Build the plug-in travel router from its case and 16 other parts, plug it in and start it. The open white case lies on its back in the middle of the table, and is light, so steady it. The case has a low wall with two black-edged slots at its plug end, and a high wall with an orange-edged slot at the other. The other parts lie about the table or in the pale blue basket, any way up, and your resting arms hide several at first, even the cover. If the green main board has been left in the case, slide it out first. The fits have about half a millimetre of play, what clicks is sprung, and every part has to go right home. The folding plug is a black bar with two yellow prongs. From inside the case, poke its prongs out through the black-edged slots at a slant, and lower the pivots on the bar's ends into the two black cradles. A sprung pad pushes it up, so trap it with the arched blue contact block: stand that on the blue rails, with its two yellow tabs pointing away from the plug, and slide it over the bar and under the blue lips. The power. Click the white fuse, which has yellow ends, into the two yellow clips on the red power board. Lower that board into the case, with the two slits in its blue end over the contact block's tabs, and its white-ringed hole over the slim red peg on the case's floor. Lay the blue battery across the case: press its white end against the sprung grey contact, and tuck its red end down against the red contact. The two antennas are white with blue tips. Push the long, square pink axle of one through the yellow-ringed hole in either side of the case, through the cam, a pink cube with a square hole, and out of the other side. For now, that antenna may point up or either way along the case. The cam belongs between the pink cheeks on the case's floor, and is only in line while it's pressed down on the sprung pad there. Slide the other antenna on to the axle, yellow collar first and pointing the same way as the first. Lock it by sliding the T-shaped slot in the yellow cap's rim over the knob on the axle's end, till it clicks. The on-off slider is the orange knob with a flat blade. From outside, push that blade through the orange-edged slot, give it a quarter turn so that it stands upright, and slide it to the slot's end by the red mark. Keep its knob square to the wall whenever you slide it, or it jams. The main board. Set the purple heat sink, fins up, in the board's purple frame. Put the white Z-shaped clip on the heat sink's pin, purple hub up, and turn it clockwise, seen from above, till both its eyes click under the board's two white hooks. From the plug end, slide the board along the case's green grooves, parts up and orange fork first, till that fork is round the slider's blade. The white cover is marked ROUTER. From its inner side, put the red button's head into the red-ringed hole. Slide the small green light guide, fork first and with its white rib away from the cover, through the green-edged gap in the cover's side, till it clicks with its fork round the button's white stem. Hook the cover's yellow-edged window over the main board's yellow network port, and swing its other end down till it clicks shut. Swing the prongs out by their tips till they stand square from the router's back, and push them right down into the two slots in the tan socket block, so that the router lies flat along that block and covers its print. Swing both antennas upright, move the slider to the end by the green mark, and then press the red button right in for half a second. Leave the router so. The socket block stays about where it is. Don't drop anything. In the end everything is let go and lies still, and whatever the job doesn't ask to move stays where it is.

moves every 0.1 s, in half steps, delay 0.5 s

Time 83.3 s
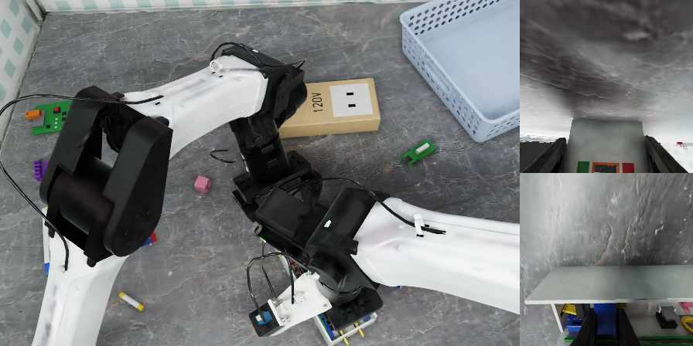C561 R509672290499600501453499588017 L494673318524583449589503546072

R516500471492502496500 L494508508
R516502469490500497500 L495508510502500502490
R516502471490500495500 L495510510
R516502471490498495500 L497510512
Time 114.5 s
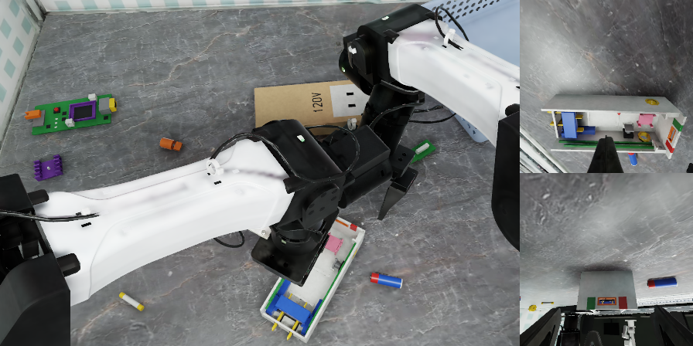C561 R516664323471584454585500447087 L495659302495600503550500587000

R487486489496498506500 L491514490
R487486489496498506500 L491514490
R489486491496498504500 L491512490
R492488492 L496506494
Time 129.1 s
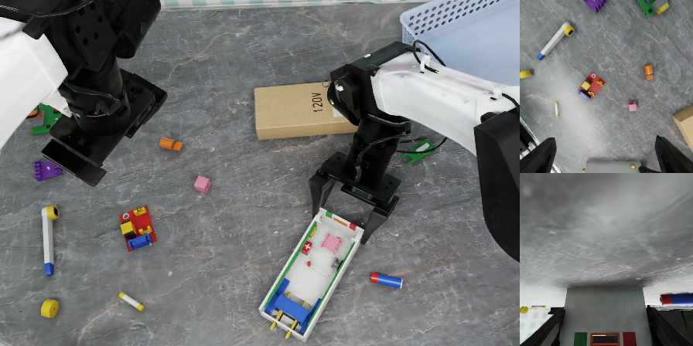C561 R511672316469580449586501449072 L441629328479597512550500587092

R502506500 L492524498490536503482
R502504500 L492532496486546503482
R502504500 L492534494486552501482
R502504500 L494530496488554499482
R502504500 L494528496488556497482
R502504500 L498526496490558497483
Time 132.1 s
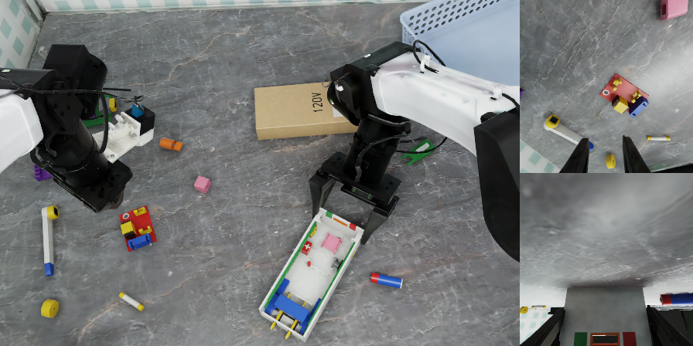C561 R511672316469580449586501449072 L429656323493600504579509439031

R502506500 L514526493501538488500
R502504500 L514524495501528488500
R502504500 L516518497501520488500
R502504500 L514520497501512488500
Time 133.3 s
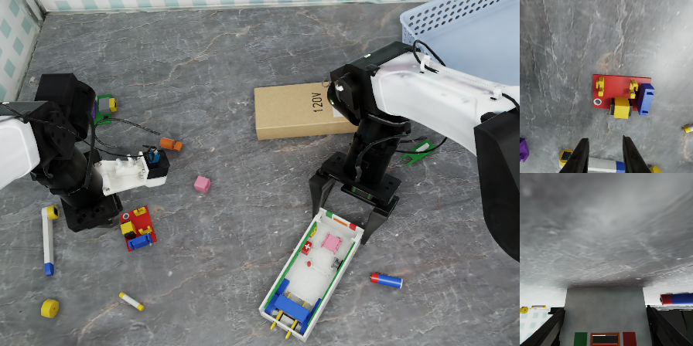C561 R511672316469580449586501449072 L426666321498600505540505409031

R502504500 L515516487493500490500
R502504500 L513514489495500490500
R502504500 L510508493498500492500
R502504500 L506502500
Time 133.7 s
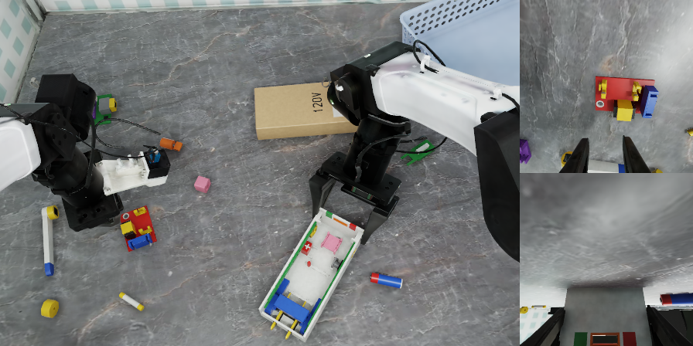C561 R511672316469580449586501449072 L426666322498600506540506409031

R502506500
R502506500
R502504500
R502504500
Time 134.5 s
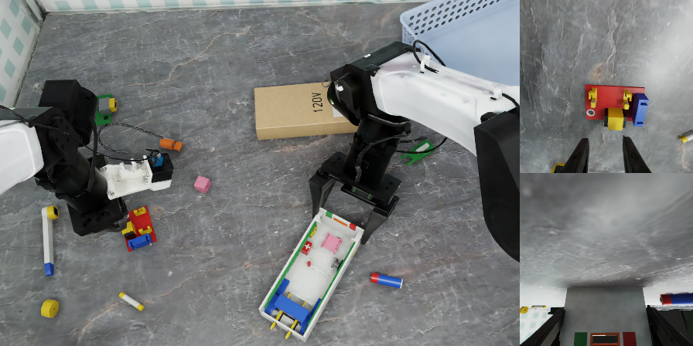C561 R511672316469580449586501449072 L428668320503600504540502408031

R502506500
R502504500 L498508500
R502504500 L500516500
R502504500 L500526498
R502504500 L500530498
R502504500 L500528500
R502506500 L500520504
R502504500 L500516504
R502506500 L500516504
R502506500 L500520502
R502506500 L502520500
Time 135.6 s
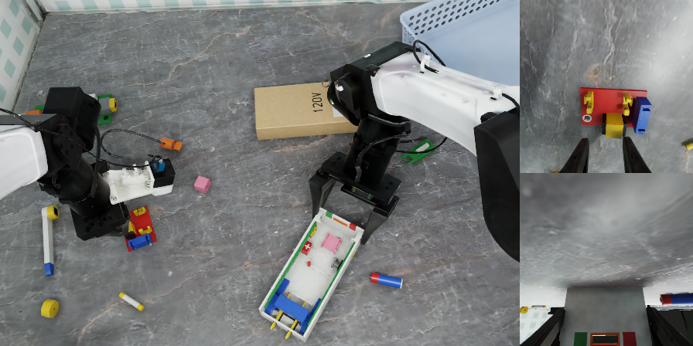C561 R511672316469580449586501449072 L428672320503600503540501408031

R502504500 L504524498
R502504500 L504524498
R502504500 L504524498
R502504500 L504524498
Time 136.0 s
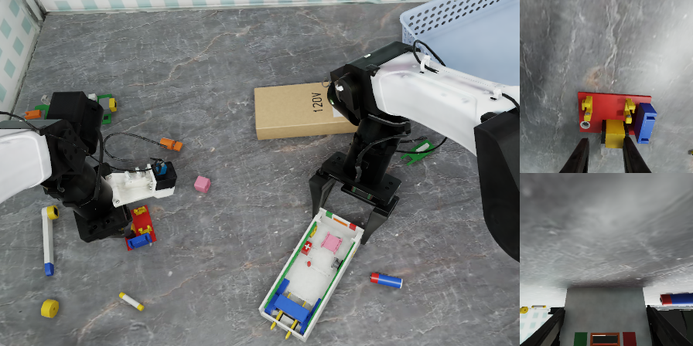C561 R511672316469580449586501449072 L428674320503600503540502408031

R502504500 L504524498
R502506500 L504524498
R502504500 L502524498
R502504500 L502524498
R502506500 L502524498
R502504500 L504524498
R502504500 L504524498
R502504500 L504524498
R500506500 L502524498
R502504500 L502524498
R502504500 L502524498500502500494
R502504500 L504524498500502500494
R502506500 L502524500500502502488
R502504500 L502524502502502502488
R502504500 L500524506502500504488
R502506500 L497522510504500504491
R502504500 L497522510506500504494
R502504500 L497522510506500504494
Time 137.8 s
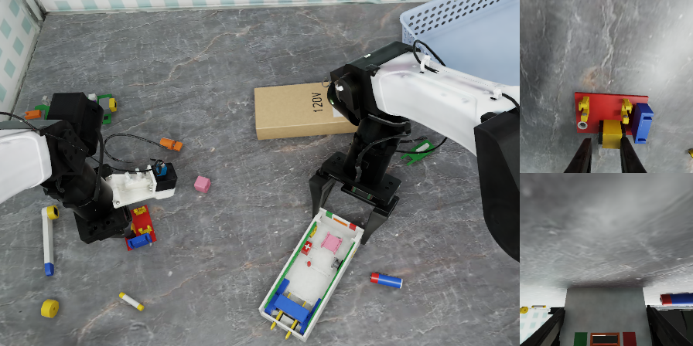C561 R511672316469580449586501449072 L428674319504600502540500408024

R500504500 L499524510504500504504
R502504500 L499524510504500504500
R502506500 L499520510504500504500
R502504500 L499518510504500504500
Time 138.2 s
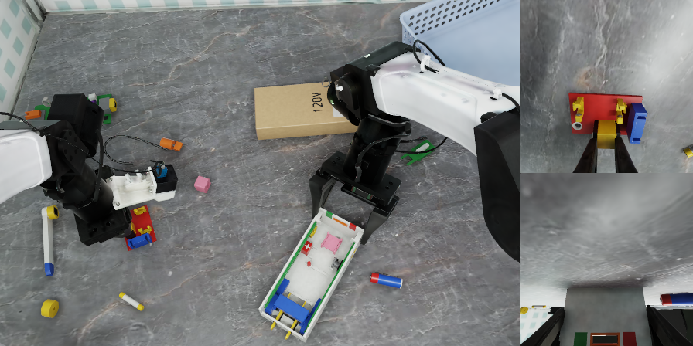C561 R511672316469580449586501449072 L429674318505600501540499408016

R502504500 L501504512504502504500
R500504500 L503488512504502504500
R502504500 L527474517506512504500
R502504500 L549462521506522504500
R502504500 L575458522506530502500
R502504500 L583460516502534500500
R502504500 L576470504500532502500
R502504500 L576476494496530502500
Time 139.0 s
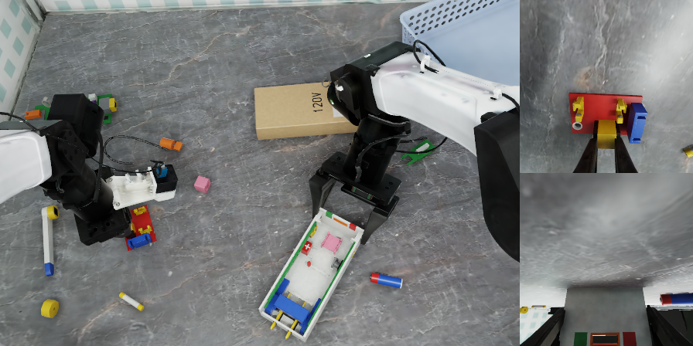C561 R511672316469580449586501449072 L429674319505600501539499408016

R502506500 L579478488496532500500
R502504500 L580476490498532500500
R502504500 L581474486498532500500
R502504500 L583474480498532498500
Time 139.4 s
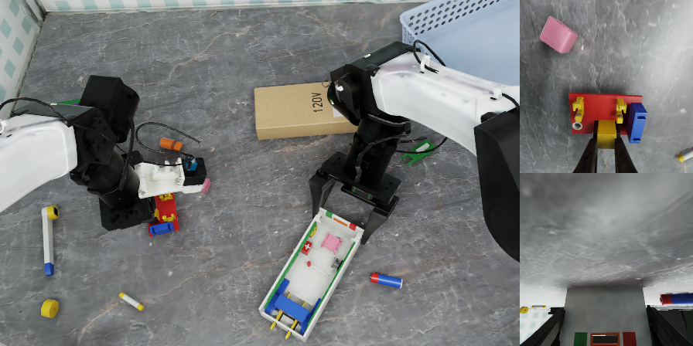C561 R511672316469580449586501449072 L441668322506600504524503403016

R502504500 L585474475498532498500
R502504500 L584476469498532498500
R502504500 L584476465498532498500
R502504500 L584476461496532498500
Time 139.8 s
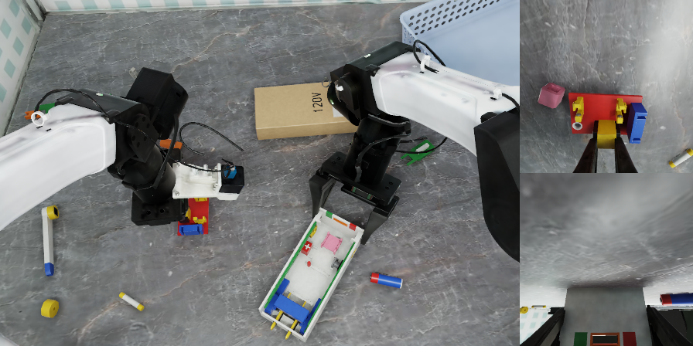C561 R511672316469580449586501449072 L454666321506600503506502400016

R502504500 L557480471496522500500
R502504500 L554480467496522500500
R502504500 L556480459498524500500
R502504500 L568478454498528498500
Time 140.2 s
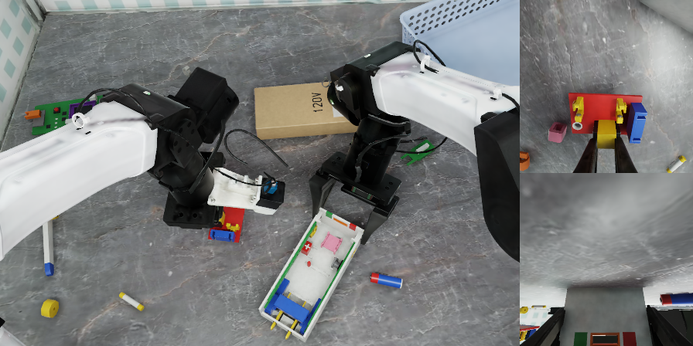C561 R511672316469580449586501449072 L467663318507600502487503401016

R502504500 L558480461498522498500
R502504500 L548484465498520498500
R502504500 L538488466498516500500
R502504500 L536490466498516500500
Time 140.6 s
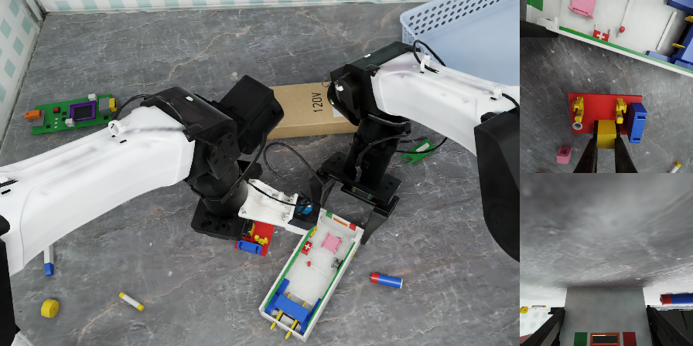C561 R511672316469580449586501449072 L478661313507600500474502404016

R502504500 L536490468498516500500
R502504500 L531490476498512500500
R502504500 L521490485498508498500
R502504500 L515496487498506498500
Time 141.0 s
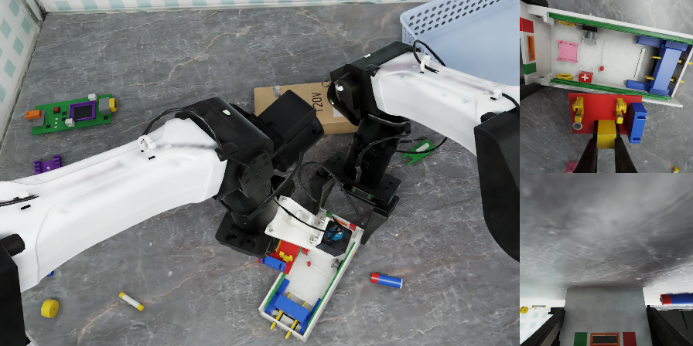C561 R511672316469580449586501449072 L487659307508600499461502408016

R502504500 L513500489
R502504500 L515506487
R502504500 L515510487500506498500
R502504500 L515510489
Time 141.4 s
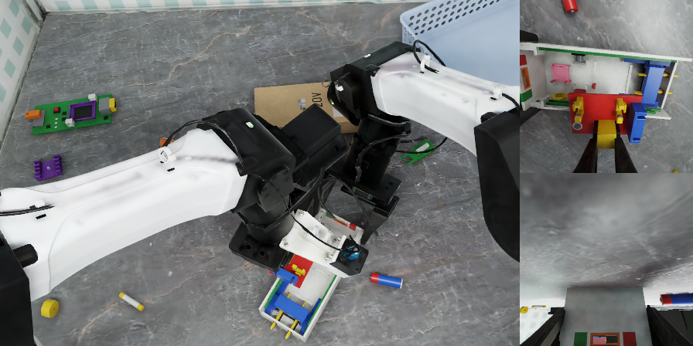C561 R511672316469580449586501449072 L491659303508600498455501411016

R502504500 L510510491
R502504500 L508512492
R502504500 L506510492
R502504500 L506508492
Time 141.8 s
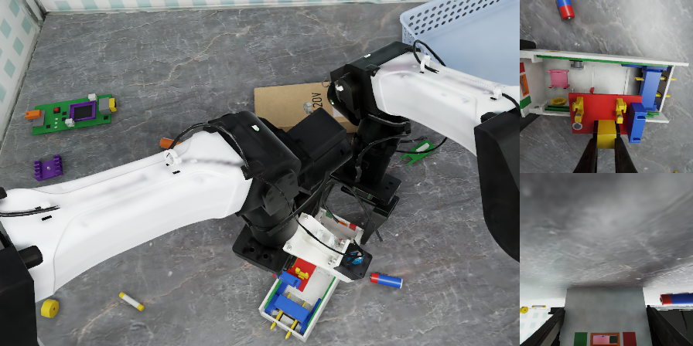C561 R511672316469580449586501449072 L492660302508600497453501412016

R502504500 L506506492
R502504500 L504504492
R502504500 L504504492
R502506500 L504504492
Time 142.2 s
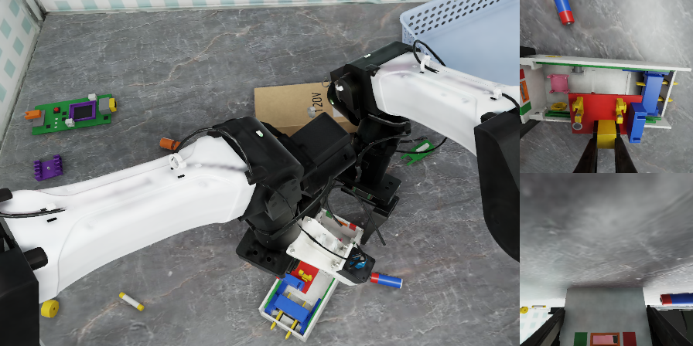C561 R511672316469580449586501449072 L493661301508600498453502412016

R502504500 L504502494
R502504500 L502502496
R502504500
R502504500
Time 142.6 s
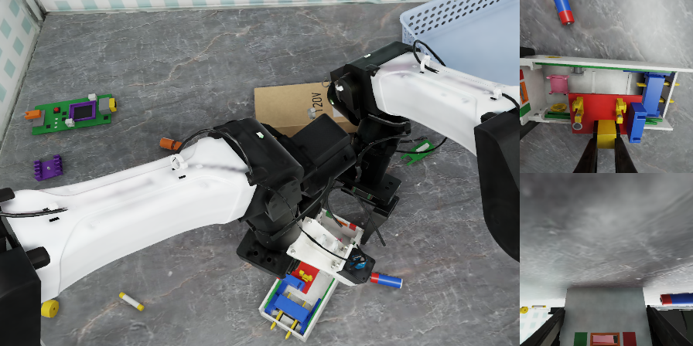C561 R511672316469580449586501449072 L493661301509600498453502412016

R502504500
R502504500
R502504500
R502504500
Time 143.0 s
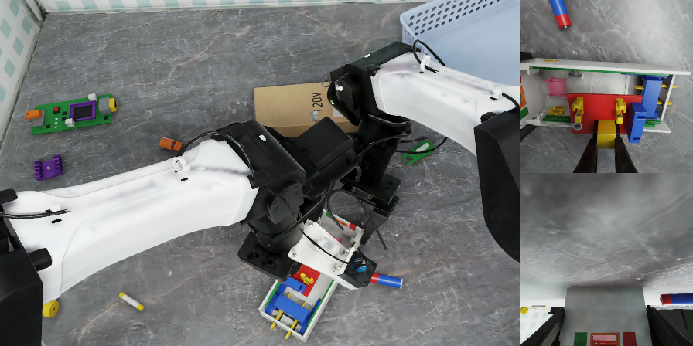C561 R511672316469580449586501449072 L494661301509600497452501412016

R502504500
R502504500
R502504500
R502504500
R500504500 L500502498498498502500
R502504500 L498504496498496502500
R502504500 L496506496498494504500
R502504500 L494506494498492504500
R500504500 L496512496498494502500
R500504500 L496516496498494502500
R500504500 L498516498
R500504500 L500516502
R500504500 L498516502
R500504500 L498512502
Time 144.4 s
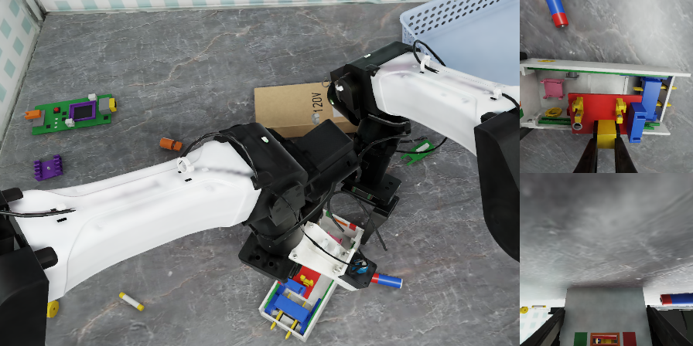C561 R511672316469580449586501449072 L493662300507600496453500412016

L496512500
L496512500
L496512500
L496512500
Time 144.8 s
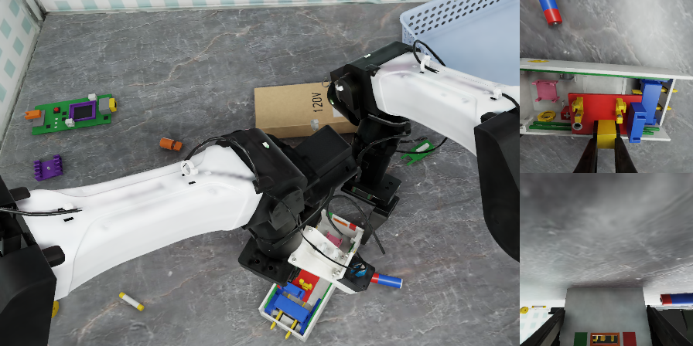C561 R511672316469580449586500448072 L493664300507600495453499412016

L496512500
L496512500
L496512500
L496512500
L496512500
L496512500
L496512500
L496512500
L496512500
L496512500
L496512500
L496512500
L496512500
L492510506500494500500
L487508511500492496500
L485508511500490492500
L483506513500490492500
L487504511500494498500
L490502507
L494496504504500508500
L498488502507502510500
L500484502507504512500
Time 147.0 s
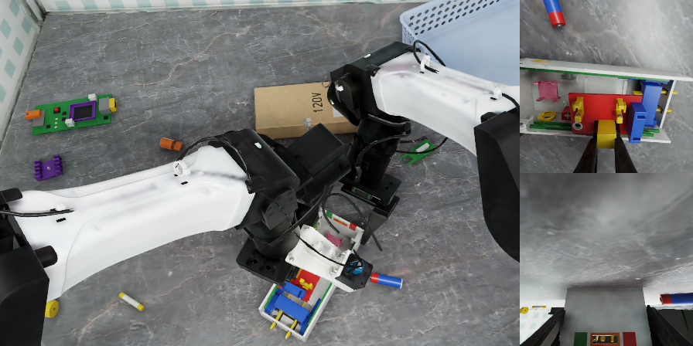C561 R511672316469580449586500448072 L493664300512599494455500411016

L500480504507502512500
L500480506505500510500
L498480508504498506500
L498482508
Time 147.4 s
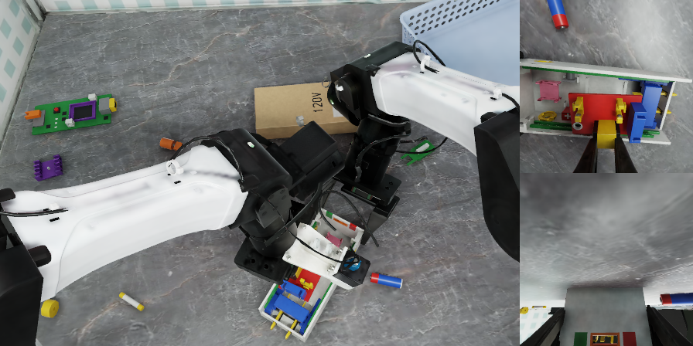C561 R511672316469580449586500448072 L493664300514599493456500410016

L498484508
L500484508
L501484510
L500486508
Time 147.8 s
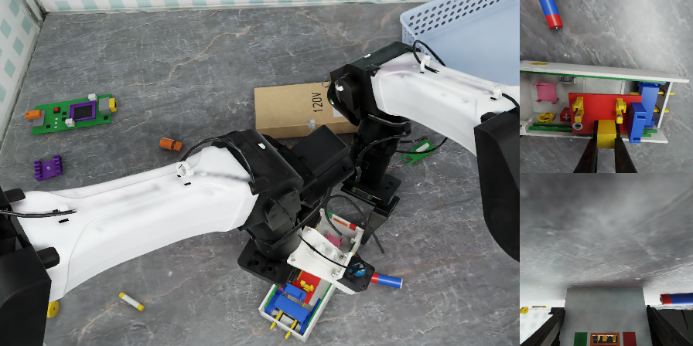C561 R511672316469580449586500448072 L493664299509599494454499411016

L500490506
L498494502
L500496500
hold
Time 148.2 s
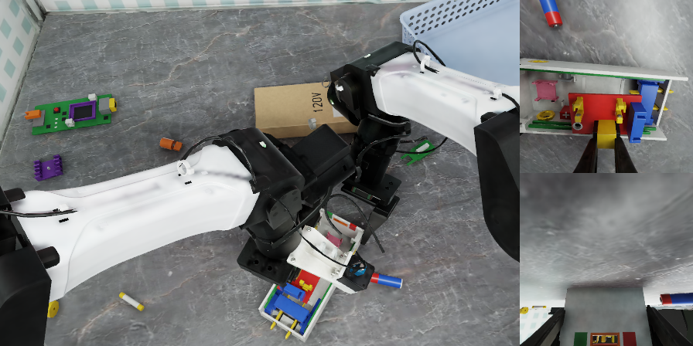C561 R511672316469580449586500448072 L493664299508599494454499411016

hold
L502496502
L502496502
hold
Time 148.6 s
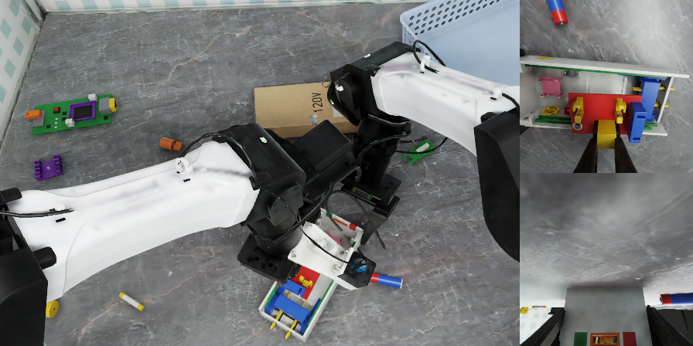C561 R511672316469580449586500448072 L493662300508600496455499411016

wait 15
L500500500
L500500498500502500500
L500502498
L500504498
L498504498
L500504498
L498504498
L498504498
L500504498
L500504498
L500504498
L498504498
L498504498
L498504498
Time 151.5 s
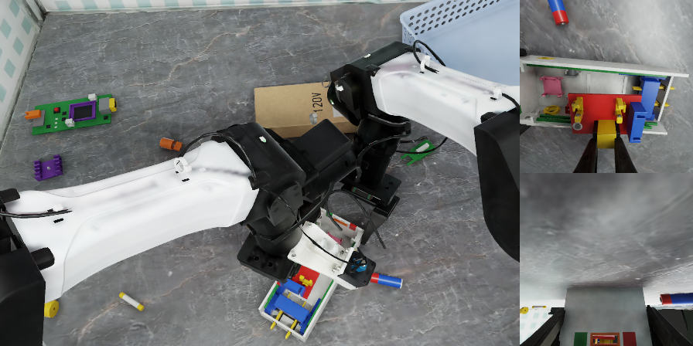C561 R511672316469580449586500448072 L493662300508600496454500411016

L498504498
L498504498
L498504498
hold
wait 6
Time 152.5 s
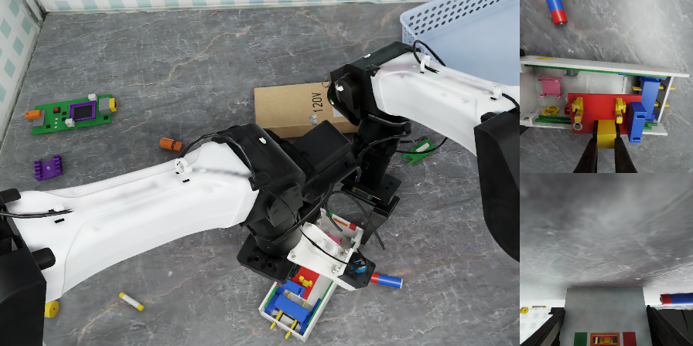C561 R511672316469580449586500448072 L493662300508600496454500411016

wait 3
L500504500
L500506500
L498512500
L498518500
L500518500
L500518500
L498524500
L498524500
L498524500
L496524500
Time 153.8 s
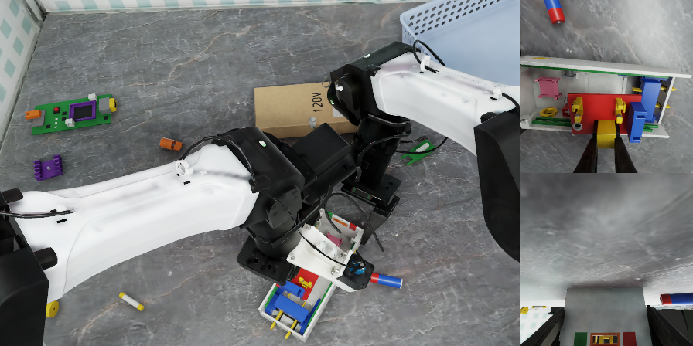C561 R511672316469580449586500448072 L493663300508600496454500411016

L494522498
L494514500
L492514498
L492514498
L492514498
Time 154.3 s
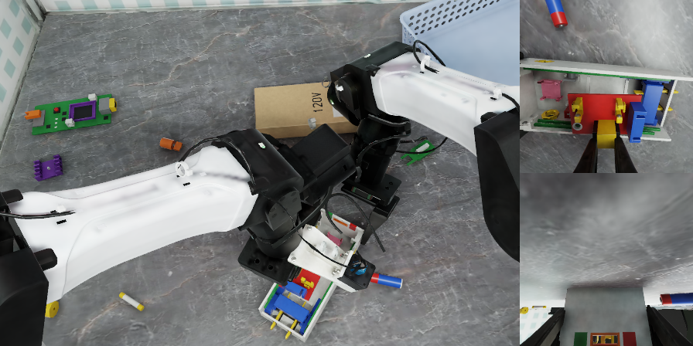C561 R511672316469580449586500448072 L493664300510599496454501411016

L494514498
L494514498
L492514498
L492514498
L492514498
L494514498
L494514498
L494514498
L492514498
L492514498
L492514498
L488512505498498502500
L486510509498494498500
L485508511498492494500
L481498515500490492500
L487488515502492494500
L487486513506494498500
L489482511506496504500
L491478511506498506500
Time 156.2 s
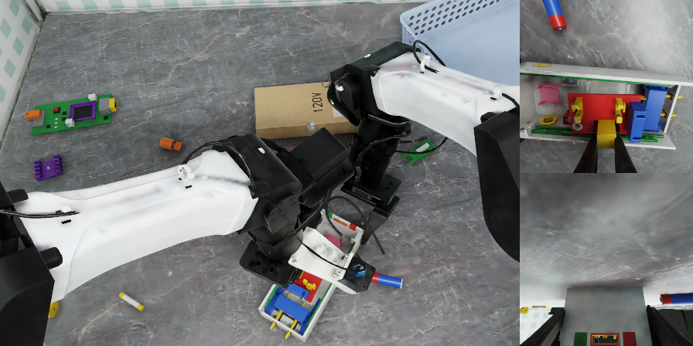C561 R511672316469580449586500448072 L494666299512599495454501411016

L492472508507500510500
L494468506507502512500
L496466504507502512500
L498464504505502512500
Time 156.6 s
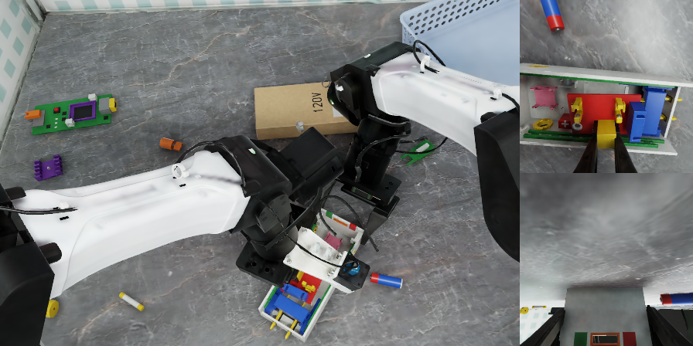C561 R511672316469580449586500448072 L494667299515599493454501411016

L500468504504502508500
L500466506504500506500
L500468506
L502468506
L500468506
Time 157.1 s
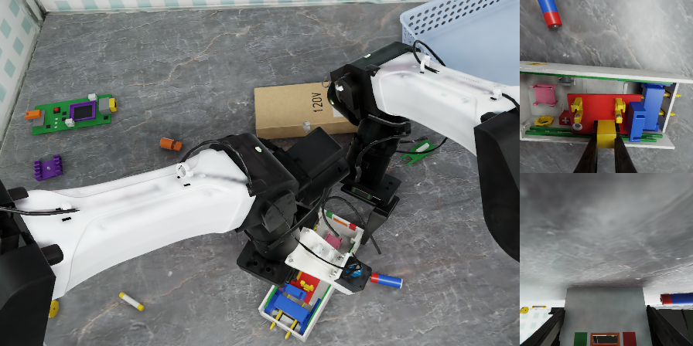C561 R511672316469580449586500448072 L493666299511599494453500412016

L502468506
R502504502 L502470508
R508504504 L509474510504500496500
R512506503502500492490 L513478511506500494500
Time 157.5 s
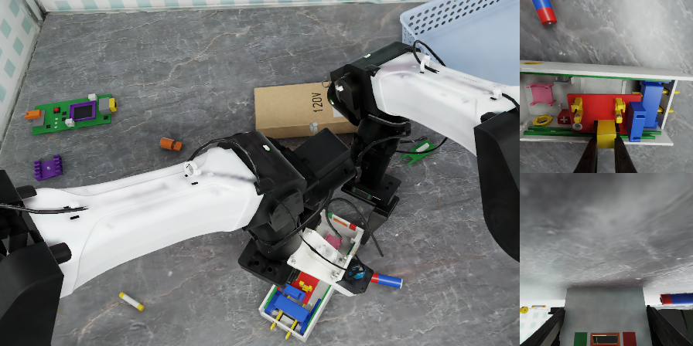C561 R511672316469580449586501448072 L493666299508600494452498412016

R514506505502500492490 L513480511506500492500
R516508505501500490490 L515484511506500492500
R516508505503500490490 L515484511506500492500
R514508505501500490490 L515484509506500492500
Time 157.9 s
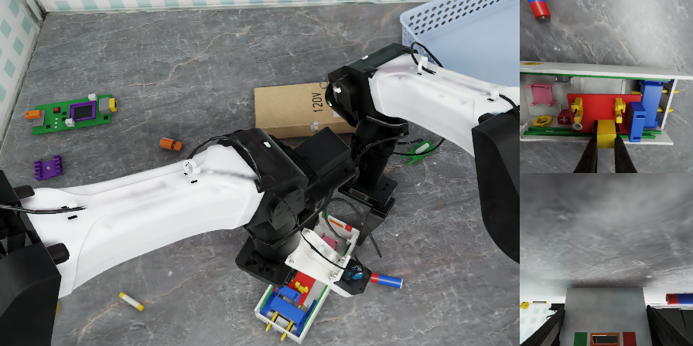C561 R509672316466579449586503449072 L491665299504600493452496412016

R516508505503500490490 L515486509506500492500
R516508507503500490490 L513488509506500492500
R516508507503500490490 L513488509506500492500
R516508507503500490490 L512490507506500492500
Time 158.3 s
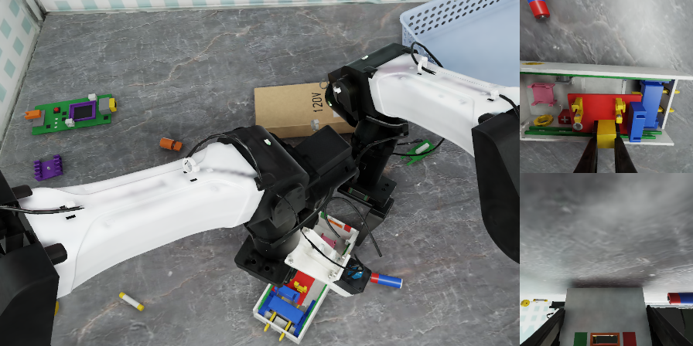C561 R509672315466578448586504449072 L491664299504600493452495412016

R516508507503500490490 L512490507506500492500
R516508505503500490490 L510490507504500494500
R514508507503500490490 L510492507504500494500
R514510507503500490490 L510494505504500494500
R514510507503500490490 L508496506
R512510507503500490490 L508498506
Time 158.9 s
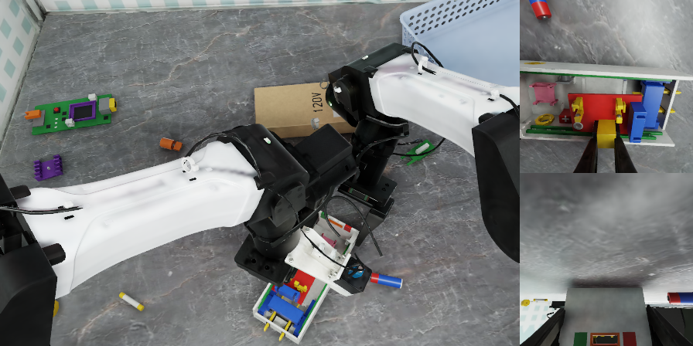C561 R509672315465578448586504449072 L491663299504600493452496412016

R512510507505500490490 L506500504
R510510507505500490490 L506502504
R510510507505500490490 L506502504
R510510507505500490490 L506504504
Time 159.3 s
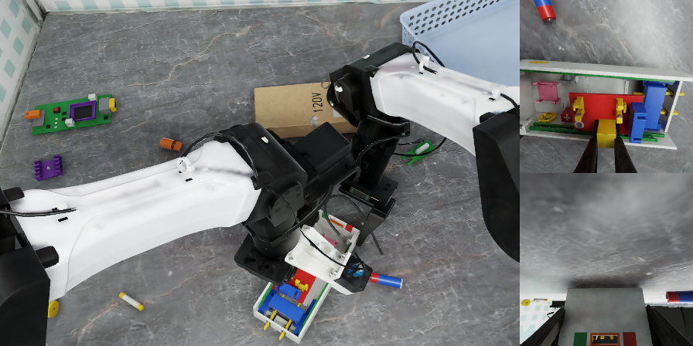C561 R510671315465578448586504449072 L492662299505600494452497412016

R508508506504500492490 L504504500
R506502504 L471536476485500519504
R506502504 L450562461476500531500
R506502502 L500500500500500500504
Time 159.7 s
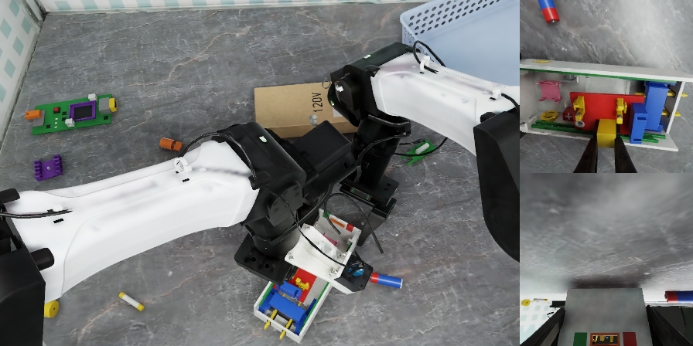C561 R510672315466578448586503449072 L492662299506600495452499412015

R506502504 L500500500500500500504
R506502504 L504488504
R506502502 L498490500500500500504
R506502502 L496492496
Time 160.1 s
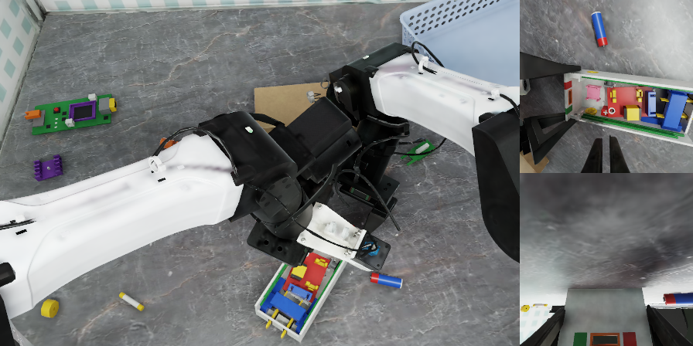C561 R510672316468580449585501448072 L499655305520598506453514413006

R506502504 L496492496
R506502504 L496492496
R506502502 L496492496
R506502502 L496492496
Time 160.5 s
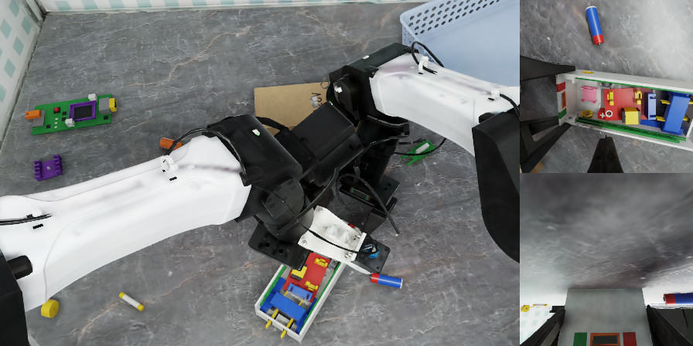C561 R510672316468580449585501448072 L499657305519598505453513413000

R506502504 L496492496
R506502504 L498492498
R506502502 L498494498
R506502504 L498494498
R506502502
R506502504
R506502502
R506502504
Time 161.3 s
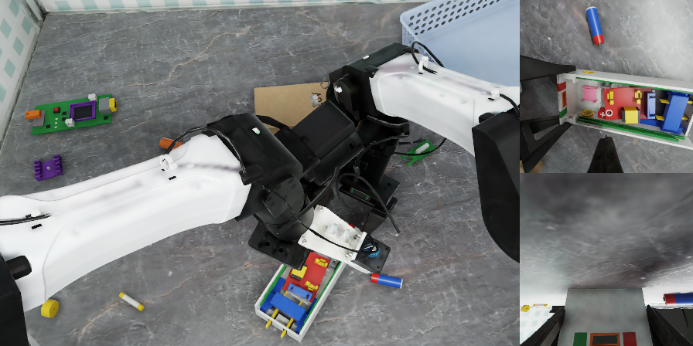C561 R510672316468580449585501448072 L499656305519598504453513413000

R506502504
R504502502 L500508496502498502530
R504504502506498496490 L498512494504498506530
R502506500508498494490 L493524486511492513519
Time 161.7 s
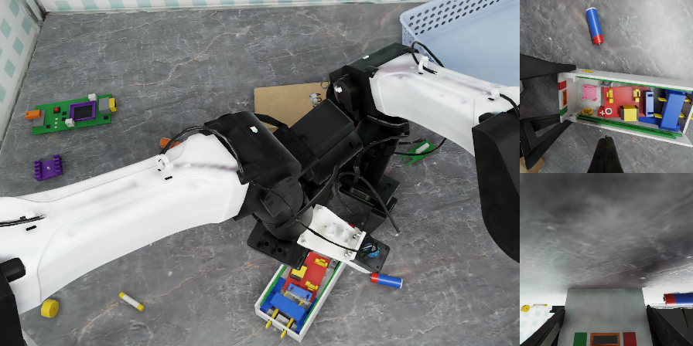C561 R510672316468580449585501448072 L499656305519598504453513413000

R502506500512500491490 L487536479515490523500
R500508498514500491490 L483544477517486527500
R500508498512500491490 L481542485519484525500
R500508500510500493490 L478542493517484523500
R500508500506500494490 L478540499513486519500
R500508500506500496490 L482538501511488517500
